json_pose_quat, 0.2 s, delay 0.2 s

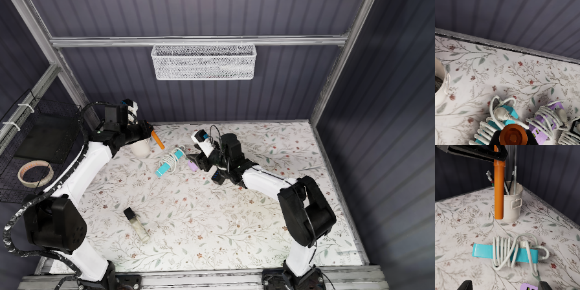R 406 26 214, 50 82 -28, 85 -52 0, 51. L 490 198 255, 74 -29 -61, -4 -92 39, 18. Camera -114 -52 904, 62 -1 -78, -3 -100 0
{"right": {"position": [0.406, 0.026, 0.214], "rotation": [0.296, -0.698, -0.391, -0.522], "gripper": 0.051}, "left": {"position": [0.490, 0.198, 0.255], "rotation": [0.189, 0.895, 0.062, 0.399], "gripper": 0.018}}

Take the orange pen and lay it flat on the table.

{"right": {"gripper": 0.050}, "left": {"position": [0.446, 0.112, 0.257], "rotation": [0.343, 0.845, -0.091, 0.399], "gripper": 0.000}}
